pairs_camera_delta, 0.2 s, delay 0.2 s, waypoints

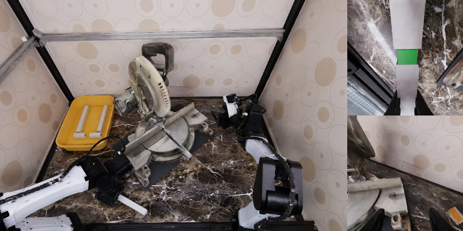R 207 -24 883, -50 -46 74, 86 -39 33, 61. L -224 315 766, 2 62 78, 46 -70 55, 20. Camera 882, -1 -64 -77

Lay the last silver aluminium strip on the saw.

R: position x=+0 y=+0 z=-1 rotation rx=+0.0 ry=+0.1 rz=+0.0 grip=+1 | L: position x=+38 y=-12 z=-26 rotation rx=-0.6 ry=+12.6 rz=+16.6 grip=-20
